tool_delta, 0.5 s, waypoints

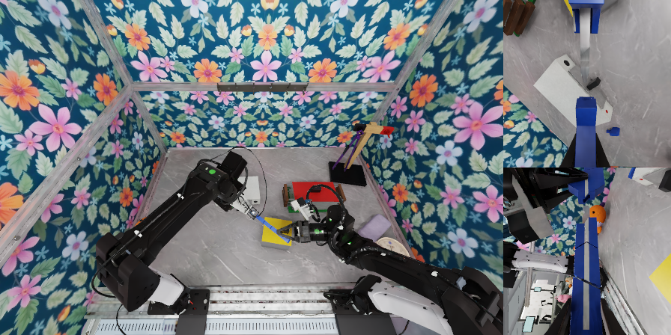R 99 617 224, -98 17 7, 18 94 29, 26. L -60 602 340, 16 94 29, -62 33 -71, 13. Camera 804, 0 77 63, 100 0 0

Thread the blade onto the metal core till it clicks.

R500500500500500500474 L503499499501500499497
